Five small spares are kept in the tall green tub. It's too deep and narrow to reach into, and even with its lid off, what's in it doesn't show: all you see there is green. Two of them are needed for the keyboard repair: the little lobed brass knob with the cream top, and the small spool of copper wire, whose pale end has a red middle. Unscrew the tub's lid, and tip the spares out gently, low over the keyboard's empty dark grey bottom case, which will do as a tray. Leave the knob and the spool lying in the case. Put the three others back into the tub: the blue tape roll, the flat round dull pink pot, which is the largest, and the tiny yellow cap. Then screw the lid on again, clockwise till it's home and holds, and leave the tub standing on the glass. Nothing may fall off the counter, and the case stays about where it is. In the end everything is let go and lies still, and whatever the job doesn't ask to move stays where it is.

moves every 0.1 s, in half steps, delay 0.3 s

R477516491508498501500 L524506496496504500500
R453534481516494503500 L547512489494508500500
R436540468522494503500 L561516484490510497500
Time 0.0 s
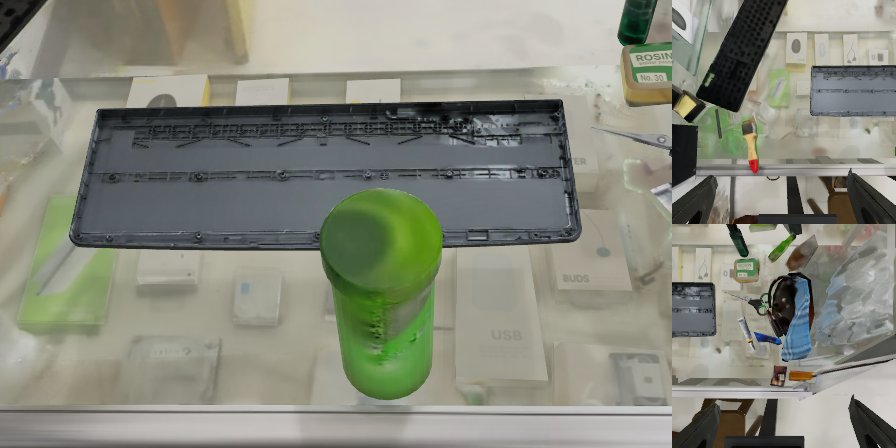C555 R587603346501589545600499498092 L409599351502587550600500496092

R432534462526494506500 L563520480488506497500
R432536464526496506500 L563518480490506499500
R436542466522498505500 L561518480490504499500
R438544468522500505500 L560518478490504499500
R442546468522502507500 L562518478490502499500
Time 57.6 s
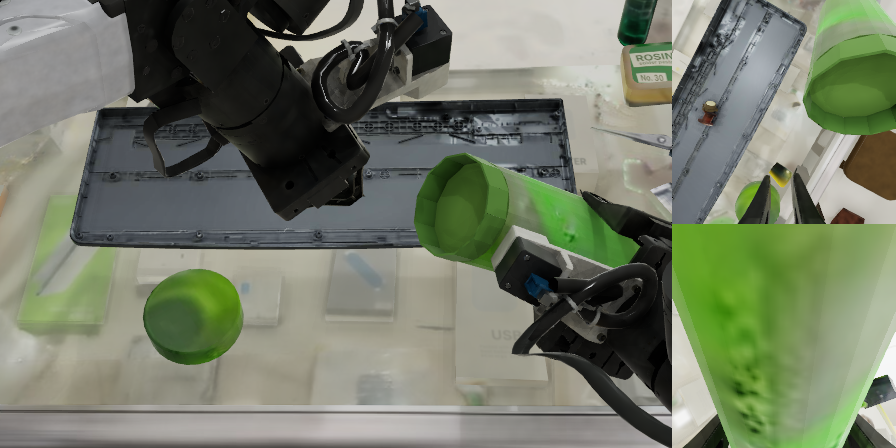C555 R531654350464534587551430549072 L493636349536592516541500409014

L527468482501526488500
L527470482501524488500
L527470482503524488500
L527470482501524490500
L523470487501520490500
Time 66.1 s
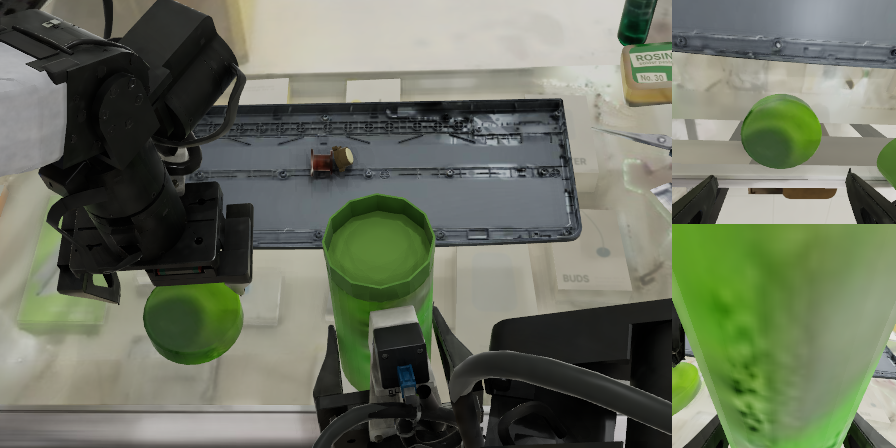C555 R498660337487505599599499513072 L459659344504600506600496502091

L503554516492500503500
L501566510488500507500
L498560498488500507500
L500540496492502503500
L502528498494502502500
L502522498
L502518498496502502500
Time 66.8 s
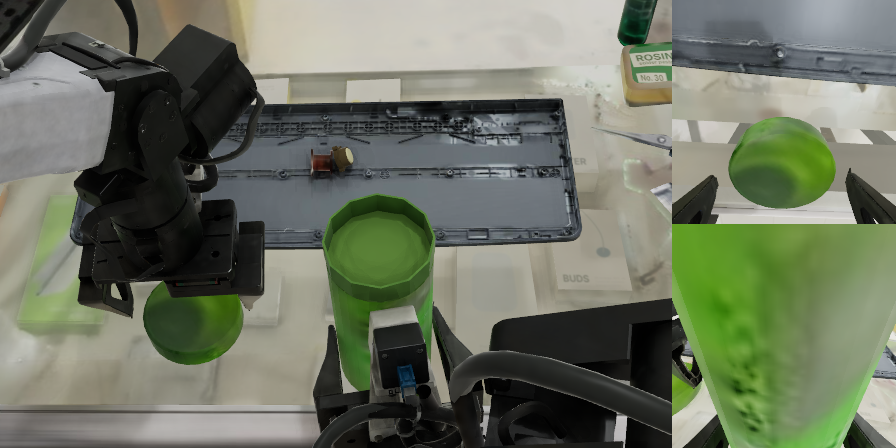C555 R498660337487505599599499513072 L459670346500600501600500503091

L500512496
L500508498
L502504498
hold
L502502498498502500492
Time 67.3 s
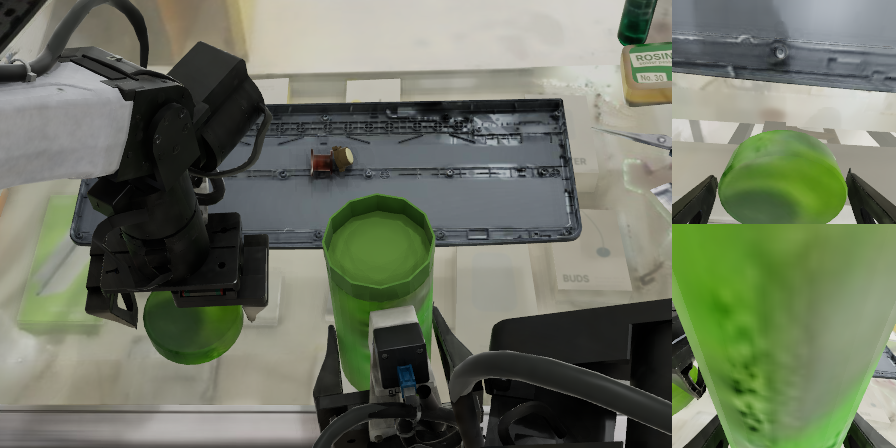C555 R498660337487505599599499513072 L459673346499600499600501503091

L502504498498502500492
L502502498498502500484
L502500500498502500484
L502498500500502500484
L502498500500502500484
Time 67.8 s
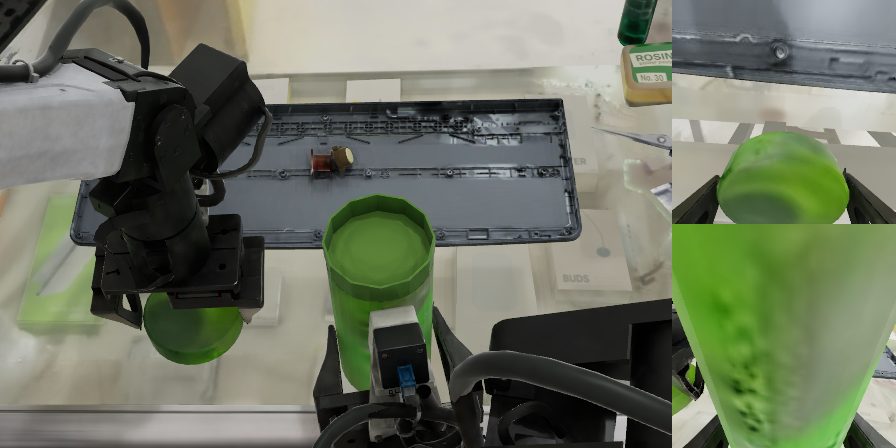C555 R498660337487505599599499513072 L459673346499600499600501503078

L502498500500502500492
L502498500500502500492
L502484502504502496492
L504470502508500493490
L504446502517490489490
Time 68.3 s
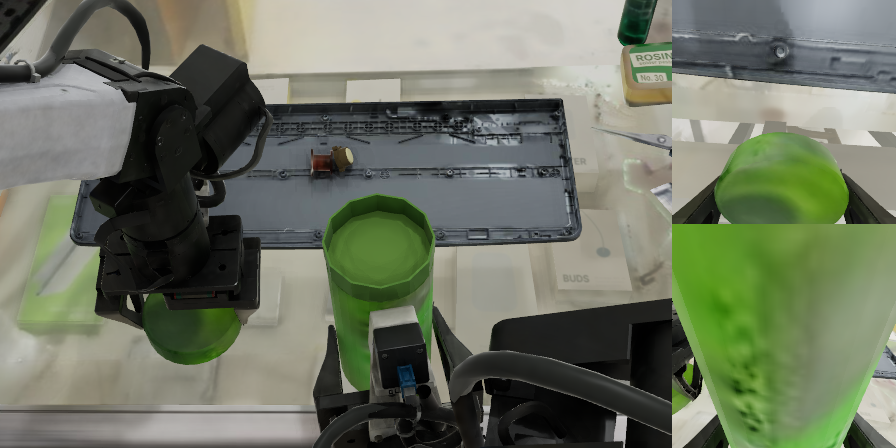C555 R498660337487505599599499513072 L459674346499600498600501503078

L504424502523478483490
L504394502517470485490
L500378498507464488490
L508366506503460490490
L513356519507458488490
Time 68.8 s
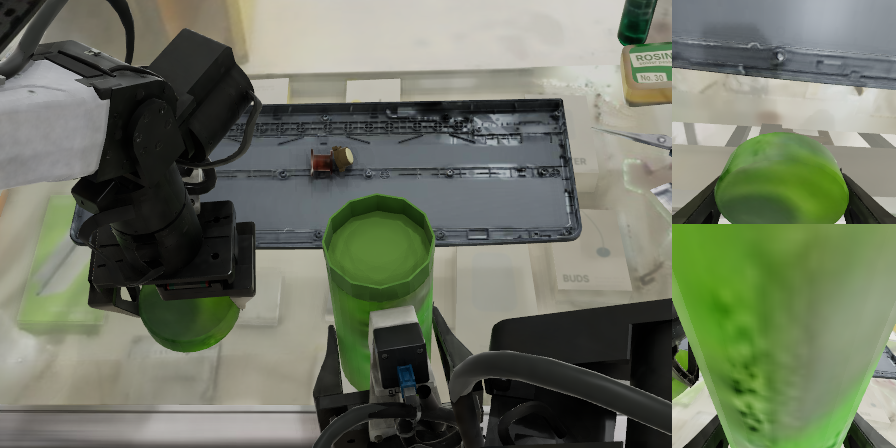C555 R498660337487505599599499513072 L459665346503600505600497507078

L513352521509456487490
L511354517507456486490
L519360511505456488490
L528368508503456488490
L554410499503458490490
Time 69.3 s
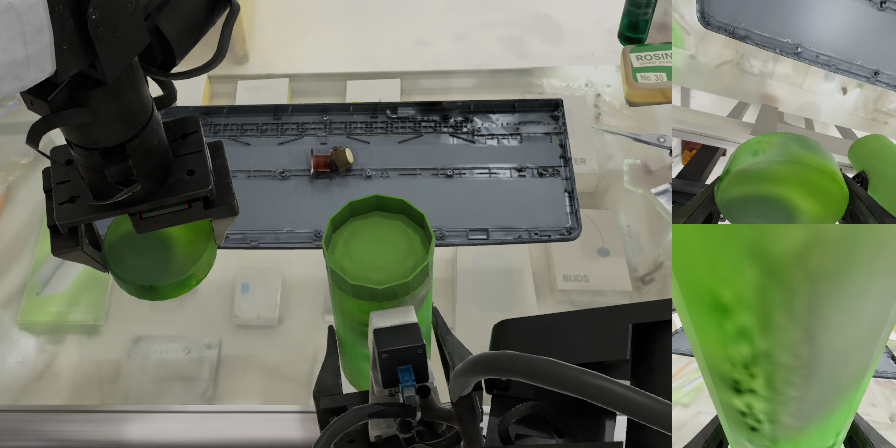C555 R498660337487505599599499513072 L458640346501600502596498528078

L575444491503458490490
L571470484501466492490
L571482482499464492490
L575488481499462492490
L569492480501466492490
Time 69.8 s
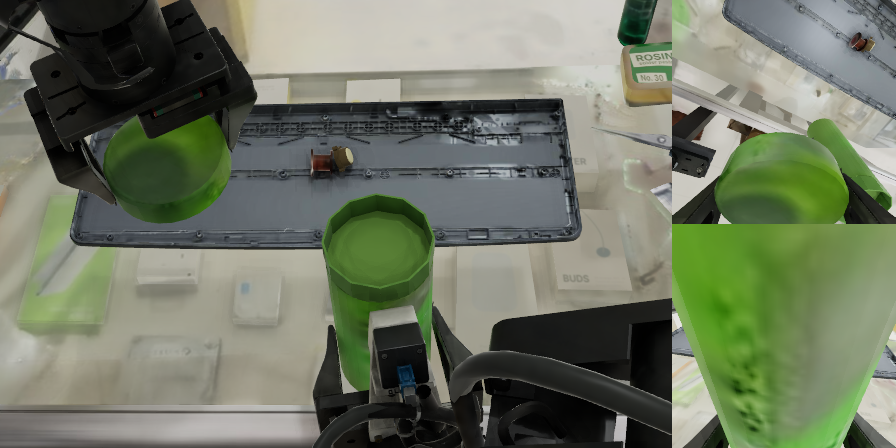C555 R498660337487505599599499513072 L468622345505600504588494547078

L570494476501466492490
L575492479501462492490
L567490480501466492490
L563494484501468492490
L555492487501470492490
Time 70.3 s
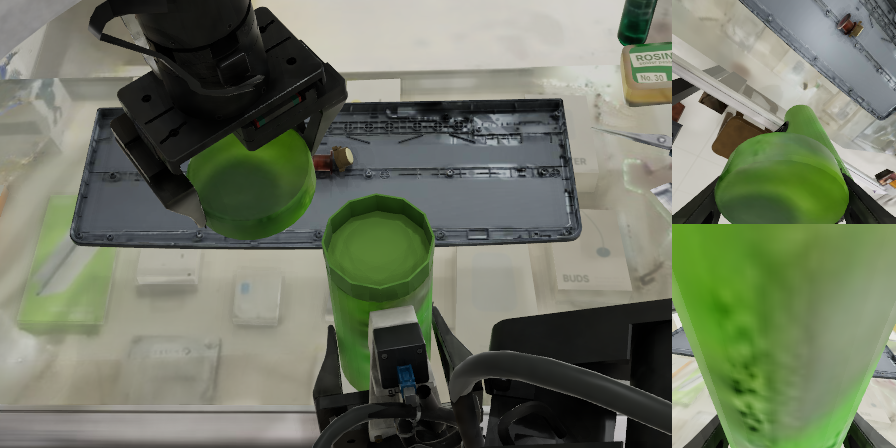C555 R498660337487505599599499513072 L482622342507600504579492560078

L553490487500472494490
L545492487500476494490
L533494490500478496490
L525498492500480498490
L518500495500480498490
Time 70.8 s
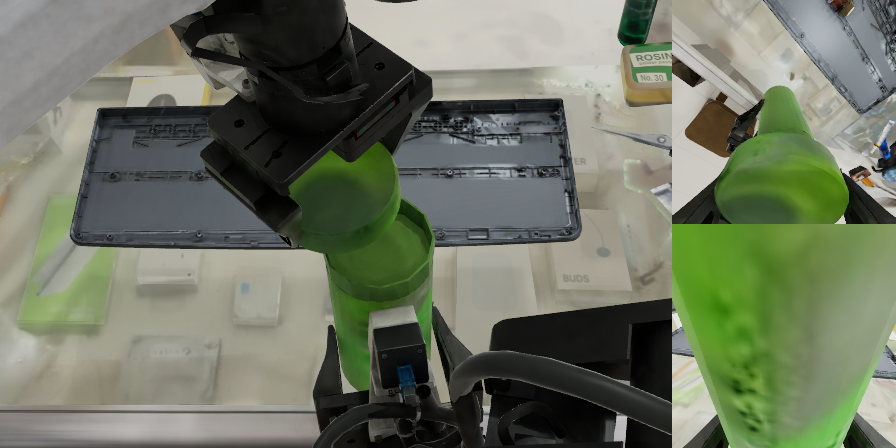C555 R498660337487505599599499513072 L494623339509599505570490570078

L514504495500482500490
L514506495500482500490
L514506495500482502490
L514508495498482502490
L512504499500486500490
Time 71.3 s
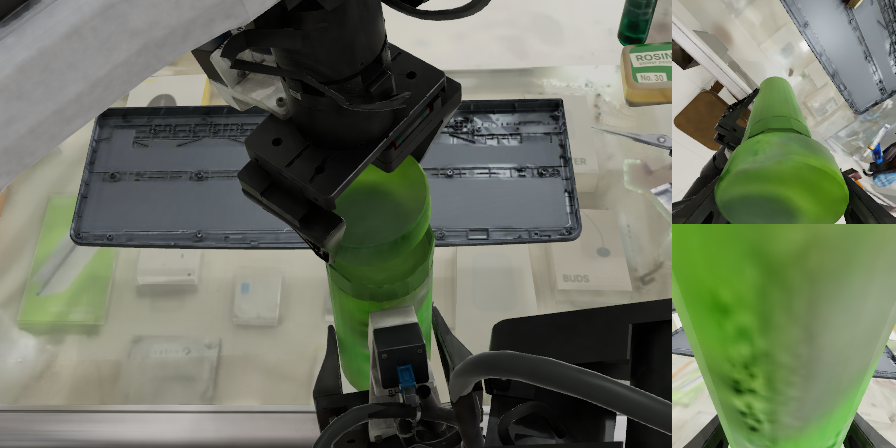C555 R498660337487505599599499513072 L497624338508600504564492576078

L508496501502490500490
L506492500502494498490
L504492500504494498490
L502492498
L502492498
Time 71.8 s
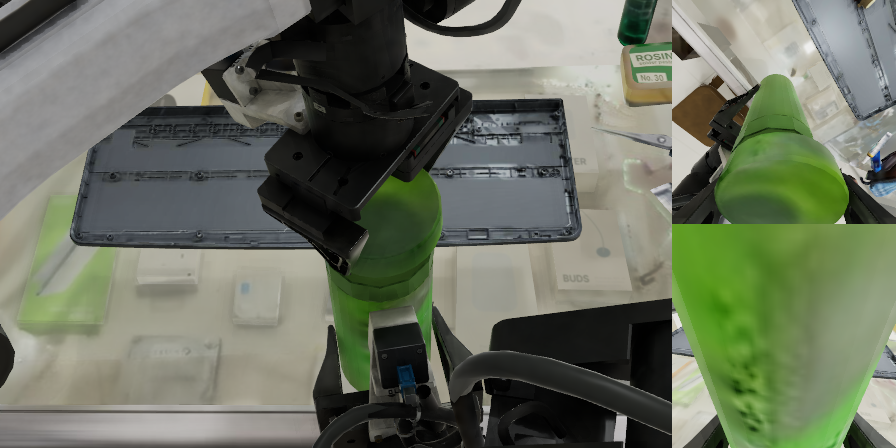C555 R498660337487505599599499513072 L498626337507600503560493580078

L502492498
L502494500
L500494500
L500494500
L500494500
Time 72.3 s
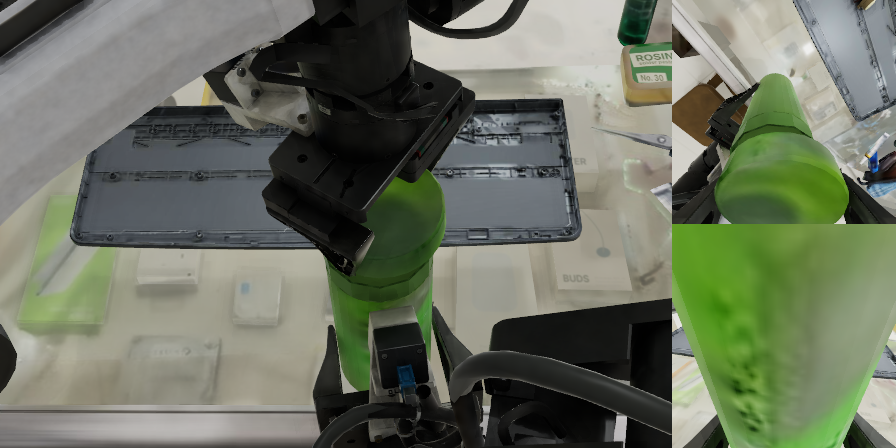C555 R498660337487505599599499513072 L499626337506600504558493581078

L500494500
L500494500
L500496500
L500496500
hold
L500496498
L500496500
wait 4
L496508494496500504490
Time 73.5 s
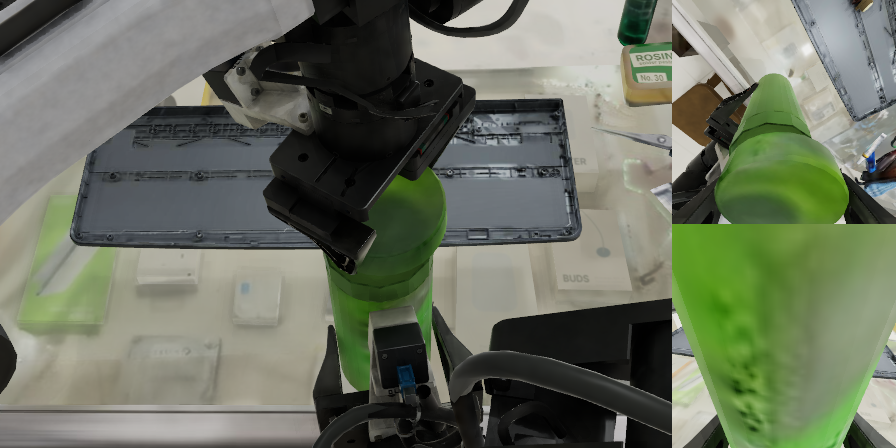C555 R498660337487505599599499513072 L499626337507600505558492581078

L493516490494500508490
L493526490491500509490
L495534490491500513490
L494544494489500513490
L494550496489500515490
L494552498489500515490
L496556498489500515490
L496558498489500513490
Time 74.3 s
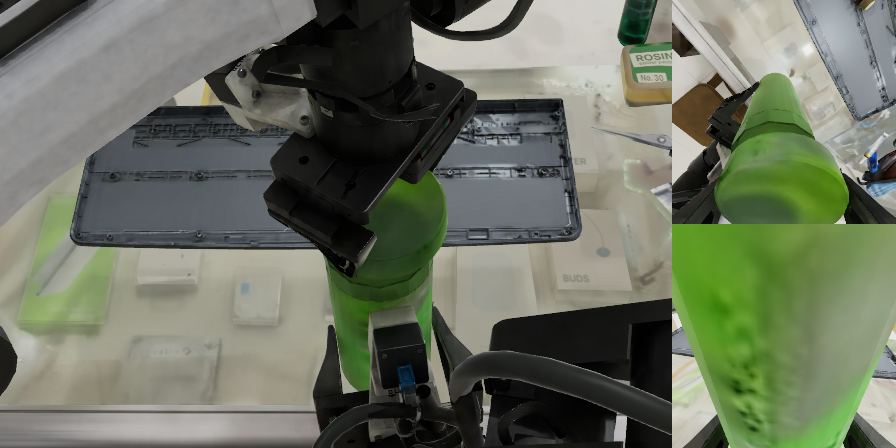C555 R498660337487505599599499513072 L499626337506600504558493581078

L494560498489500513490
L496558498491500513490
L500554500491500509490
L500546498492500507490
L500542498492500507490
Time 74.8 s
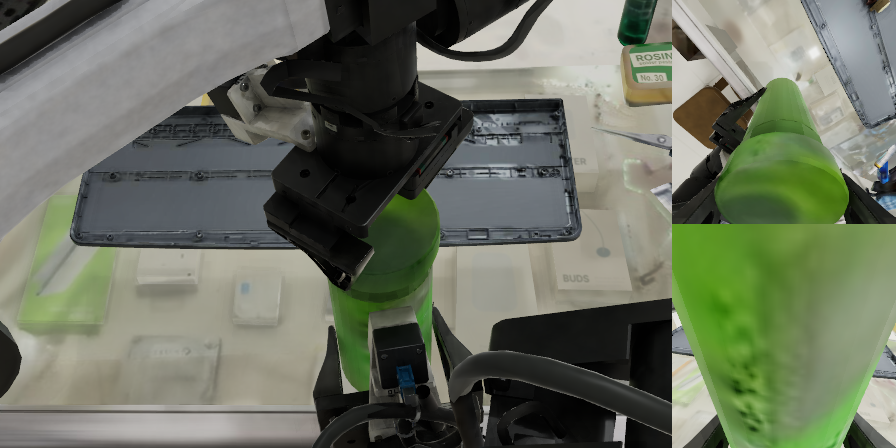C555 R498661337487506599599498513072 L498630336502600502558497581078

L500536498492500507490
L500534498494500508490
L500532498494500506490
L500532498494500506490
L500528498494500506490
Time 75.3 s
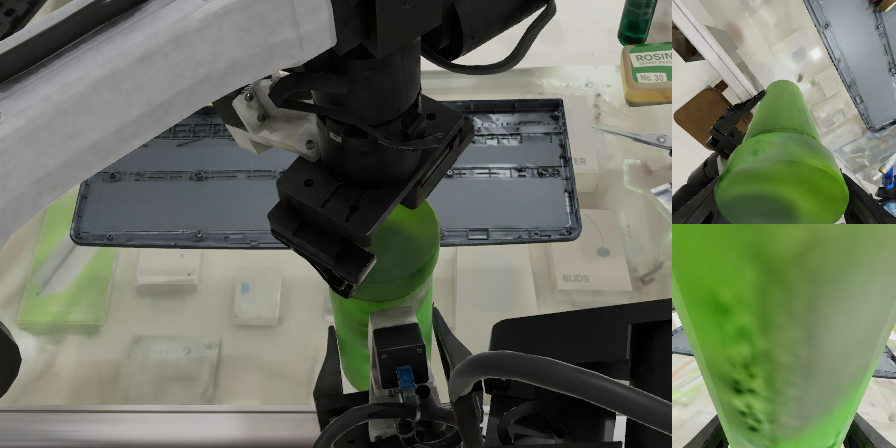C555 R498661337487506599599498513072 L498632336501600502558498581078

L498522498494500506490
L498516498496500504490
L498516498
L498514498
L498514498
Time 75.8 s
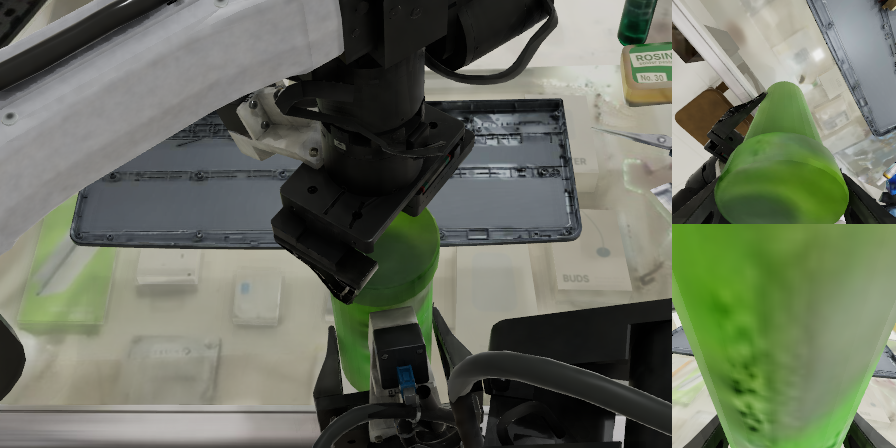C555 R498661337487506599599499513072 L498634336500600501558500581078

L498514498
L498512498
L498512498
L500512498
L500514498
L500512498
L498512498
L500512498
L500512498
L500510498496514504490
L498508500496528504490
L500508500498562504490
L502508500498592504490
L500506500498612504490
L500506502498622504490
L500506502500628502490
L500506502500630502490
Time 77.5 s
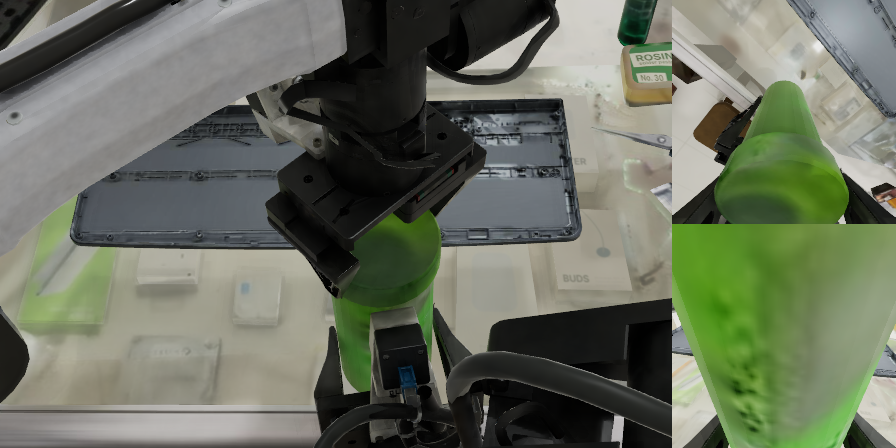C555 R498661337487506599599499513072 L498634336500600500583500556078

L498506500500632504490
L498506500500632504490
L498506500500622504490
L498508500500614504490
L498506500500582504490
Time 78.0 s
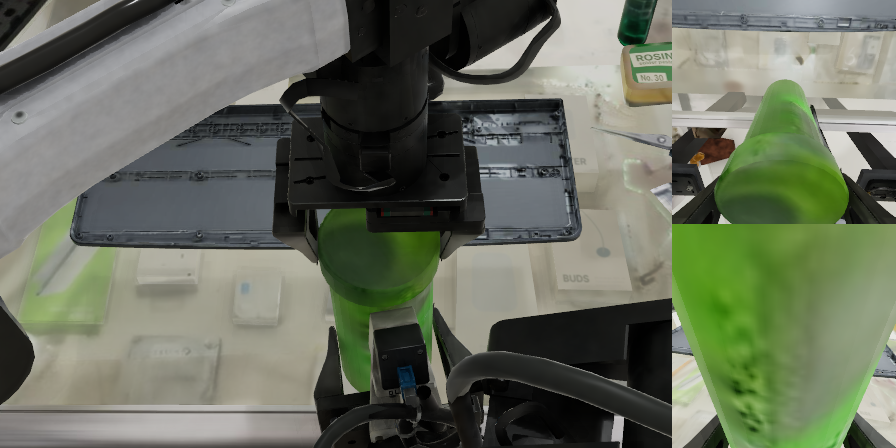C555 R498661337487506599599499513072 L498634336500600499599500484078

L498506500500556504490
L498506498500534504490
L498508498500526504490
L496508498498526504490
L496508498498526504490
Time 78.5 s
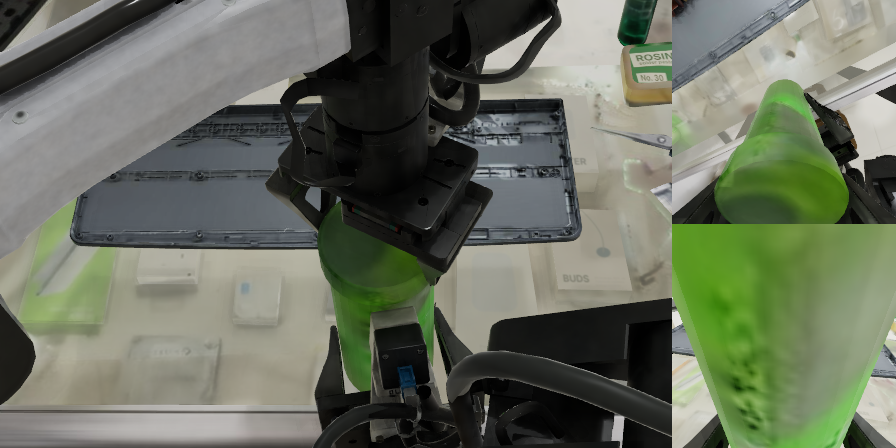C555 R498661337488506599599498512072 L498634336500600500586500449078

L496508498500526504490
R496500498 L496508498500524504490
L496508498500524504490
R496500498 L494508498500524504490
L494508498500524504490
R496500500 L494508498500524504490
L494508498500524504490
R496500498 L494504498500518504490
L494500498500510506490
L494500498500510504515
L498500500500510504515
L498498500500510502511
R506502502 L498484500502506498500
